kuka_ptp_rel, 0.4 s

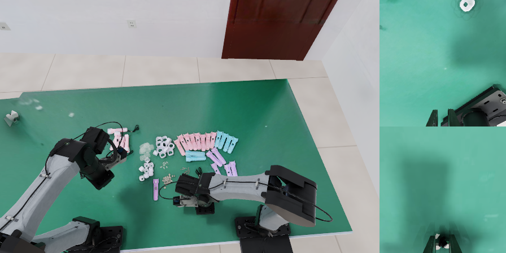R joints 67 90 44 -44 0 -22, 92 -97 15, 0 -1 -100, 100 -3 0, 15. L joints -17 70 59 -79 0 28, 171 255 145, -1 0 -100, -71 -70 1, 12. Camera -85 -31 900, 52 -3 -85, -7 -100 0

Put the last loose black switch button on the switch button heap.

R: PTP_REL {A1 0.15, A2 -0.18, A3 -0.19, A4 -0.02, A5 -0.36, A6 0.16}
R: GRIP(1.1)
L: GRIP(11.7)
